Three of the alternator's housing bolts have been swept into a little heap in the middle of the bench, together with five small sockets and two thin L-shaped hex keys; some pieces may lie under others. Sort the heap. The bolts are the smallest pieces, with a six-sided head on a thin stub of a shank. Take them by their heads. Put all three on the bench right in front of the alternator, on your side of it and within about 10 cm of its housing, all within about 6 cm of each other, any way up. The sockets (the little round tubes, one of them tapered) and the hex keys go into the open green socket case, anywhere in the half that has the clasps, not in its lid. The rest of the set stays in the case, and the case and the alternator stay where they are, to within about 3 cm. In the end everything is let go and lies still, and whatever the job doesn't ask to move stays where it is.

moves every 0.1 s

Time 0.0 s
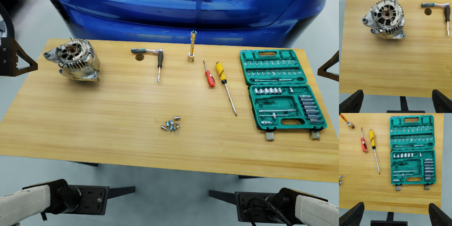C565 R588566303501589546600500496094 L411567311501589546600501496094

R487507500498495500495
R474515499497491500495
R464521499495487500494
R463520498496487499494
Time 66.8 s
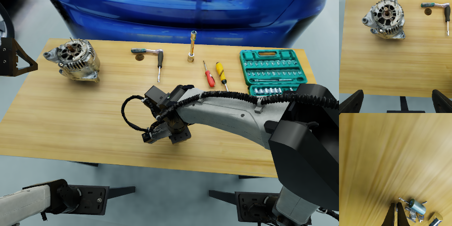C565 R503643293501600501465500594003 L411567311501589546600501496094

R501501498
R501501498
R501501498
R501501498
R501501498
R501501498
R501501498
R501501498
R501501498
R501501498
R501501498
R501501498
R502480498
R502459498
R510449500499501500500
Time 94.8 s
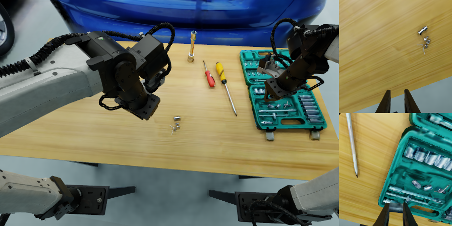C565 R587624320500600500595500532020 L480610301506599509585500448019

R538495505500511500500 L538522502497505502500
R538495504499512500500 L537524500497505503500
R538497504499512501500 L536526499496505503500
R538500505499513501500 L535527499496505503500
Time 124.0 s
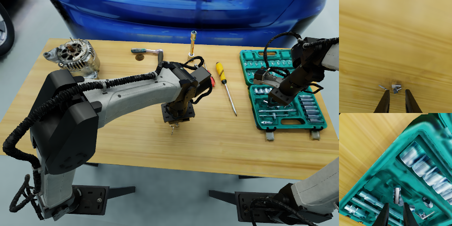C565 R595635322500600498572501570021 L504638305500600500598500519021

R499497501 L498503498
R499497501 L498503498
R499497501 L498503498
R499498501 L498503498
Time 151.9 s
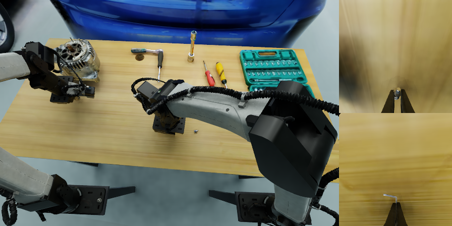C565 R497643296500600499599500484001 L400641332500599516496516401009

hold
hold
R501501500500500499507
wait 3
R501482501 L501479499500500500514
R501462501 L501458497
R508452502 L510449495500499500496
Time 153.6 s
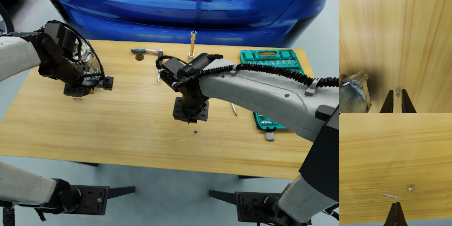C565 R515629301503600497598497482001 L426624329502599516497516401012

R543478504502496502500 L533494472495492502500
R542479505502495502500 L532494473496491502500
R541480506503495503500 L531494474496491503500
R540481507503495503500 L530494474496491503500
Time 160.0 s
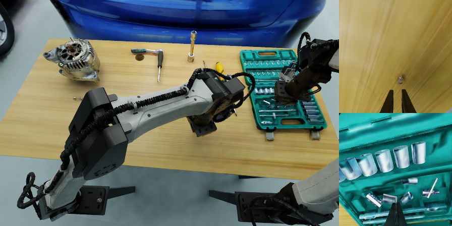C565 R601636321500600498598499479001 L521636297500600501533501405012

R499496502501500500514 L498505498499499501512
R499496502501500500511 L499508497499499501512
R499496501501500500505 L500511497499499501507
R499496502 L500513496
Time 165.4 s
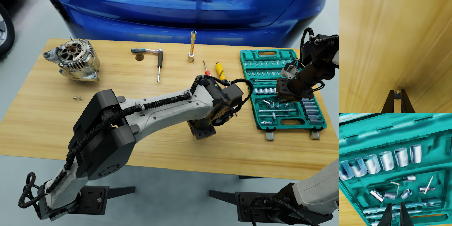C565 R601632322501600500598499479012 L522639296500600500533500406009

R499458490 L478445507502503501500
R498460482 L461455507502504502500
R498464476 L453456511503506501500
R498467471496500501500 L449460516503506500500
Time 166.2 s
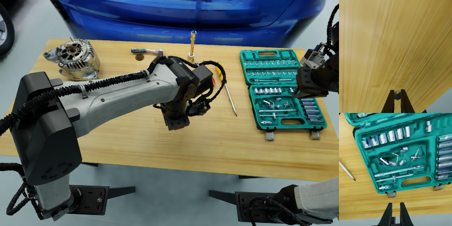C565 R599611314501600501598499479012 L498630299495600497527498404009

R502503494497499501500 L461479522508509496500
R503503495 L461479523509509496500
R503503496 L460480523509509496500
R503503496 L460481523509509497500
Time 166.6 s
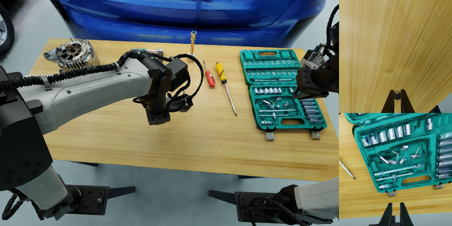C565 R599611314501600500598499479012 L484629304496600499523500403009

R503503497 L460482523509509497500
R503503497 L460482522509510497500
R503503497 L459482522509510497500
R503503497 L459482522509510498500
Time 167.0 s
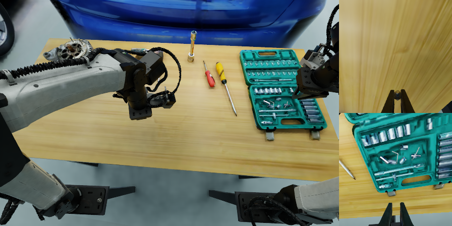C565 R599611314501600500598499479012 L471629308497600501518502402009

R503503497 L459483522509510498500
R503503497 L459484521508510499500
R502503498 L458485520508510499500
R501503498 L457484520508510499500
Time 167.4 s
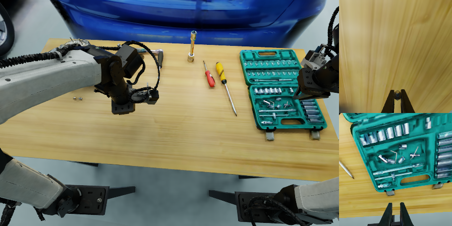C565 R600611313501600500598499479012 L458629313498600503514503401009

R500503499 L457484519509510499500
R500503499 L457484520509510500500
R500503499 L458485519509510500500
R500503499 L458485519508510500500
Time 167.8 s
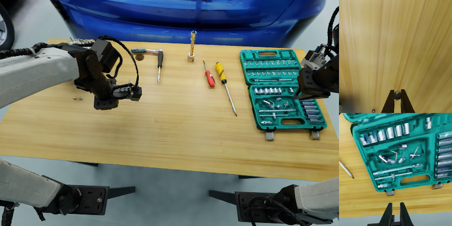C565 R600611313501600500598499480012 L444629318499600506510506401009

R500503499 L457486519508510500500
R500503499 L458485519508510500500
R500503499 L458485518508510500500
R500503499 L459486517507510499500
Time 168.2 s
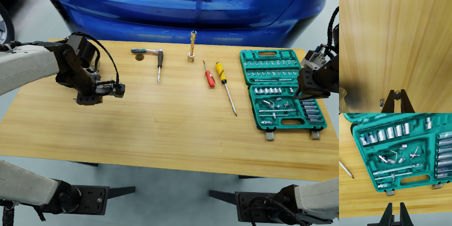C565 R600611313501600500598499480012 L429629323498600509505509401009

R500503499 L460487517507510499500
R500503499 L461488518507510499500
R500503499 L462490520507510499500
R500503499 L462494521507510499500
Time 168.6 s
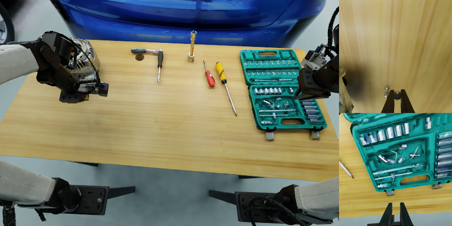C565 R600611313501600500598499480012 L416630325499599511501511401009

R500503499 L462499523506510499500
R499503499 L474497520506508499500
R499502499 L481502518506508500500
R499502499 L486504517507508500500
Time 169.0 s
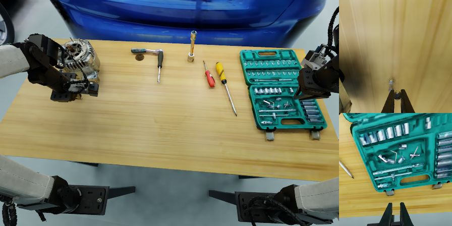C565 R600611313501600500598499480012 L408633328500599513496513401009

R499502499 L485508516506507500500
R499502499 L487505512505505500500
R499502499 L495506508503502499500
R499502499 L501505505503501499500
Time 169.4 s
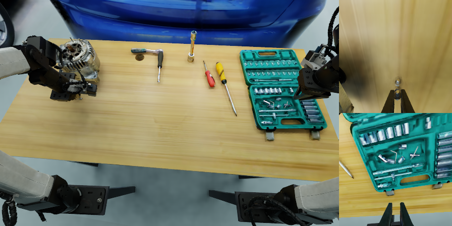C565 R600611313501600500598499480012 L405636331500599516494516401009

R499502499 L504508503
L505508502502499499500
L504507503
L504505504
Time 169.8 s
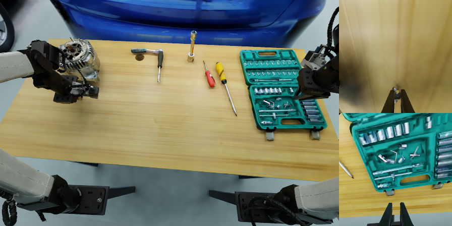C565 R600611313500600500598499480012 L405639331500599515495515401009

L505505504502498500500
L505505503
L503503502
L500500502
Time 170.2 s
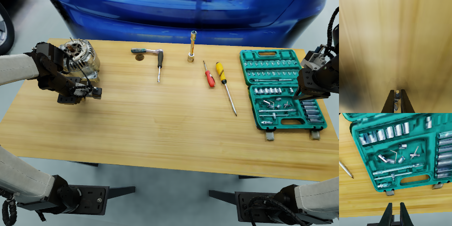C565 R600611313500600499598499480012 L407641331501599516496516401009

L499498502
L499498502
L499498501
L499498501
L499498501
L499498501
L499498501
L499498501
L499498501
L499498501
L499498501
L499498501
L499498501
L499498501
L499498501
L499498501
L499498501
L500498501
hold
L500498501
hold
L499498501
L499498501
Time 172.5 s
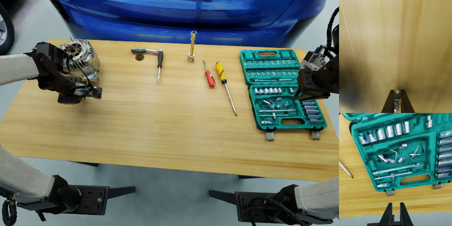C565 R600612313500600499598500480012 L407641331500599517496517401009

L499498501501500500514
L500499501501500500511
L500498501501500500505
hold
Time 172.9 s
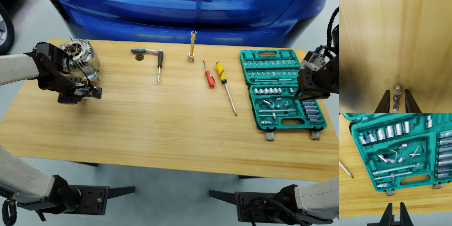C565 R600612313500600499598500480012 L407641331500599517496517401020

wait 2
L500486498
L500474496
L500462494
L500452490
L500449487
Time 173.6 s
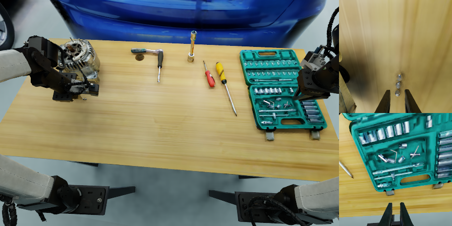C565 R600612313500600499598500480012 L407633331500598519496519402020

L501452481
L500456476497500499500
L500458472496500499500
L499469478496500499500
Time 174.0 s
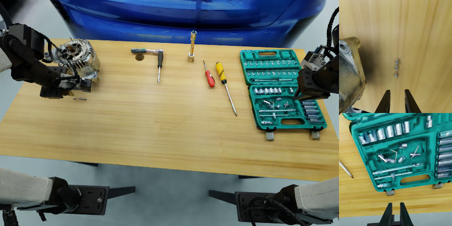C565 R600612313500600499598500480012 L407621327500598520497520402020

L500480484497501499500
L500489489497501499500
L500492491
L499492493
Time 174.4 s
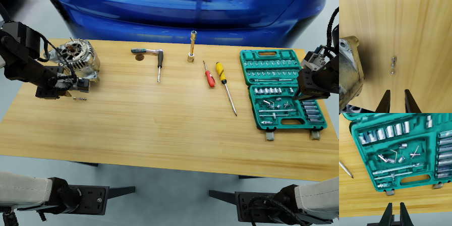C565 R600612313500600499598500480012 L407619325500598518497518402020

L499492494
L499491495
L499492495
L499491495
L499491495
L499491495
L499491495
L499491496
L499491495
L499491495
L499491495
L499491495
L499491496
L499491497
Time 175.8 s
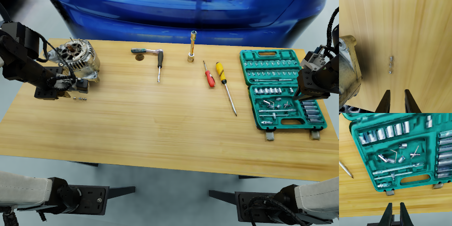C565 R600612313500600499598500480012 L407619324500599517497517401020

L500493499
L501495498
L501495499
L501495499
L501495499
L501495499
L501495499
L501495499
L501495499
L501496500
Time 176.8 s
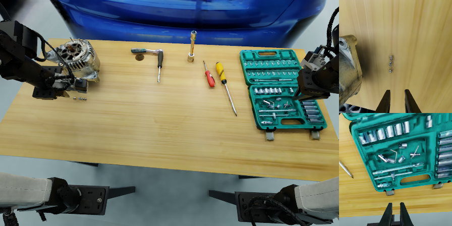C565 R600612313500600499598500480012 L407618323500599517497517402020

L501498500
L501499501
hold
hold
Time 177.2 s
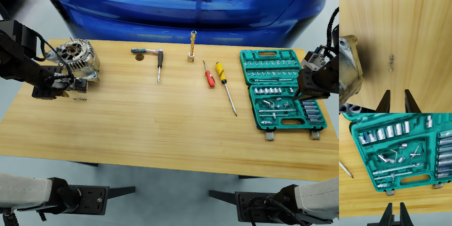C565 R600612313500600499598500480012 L407617323500599517496517402020

hold
hold
hold
hold
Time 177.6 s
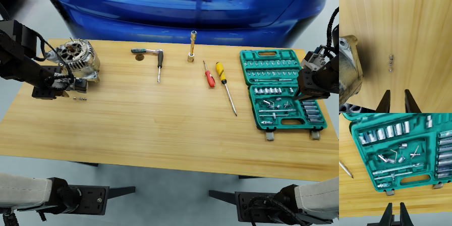C565 R600612313500600499598500480012 L407617323500599517496517402020

done
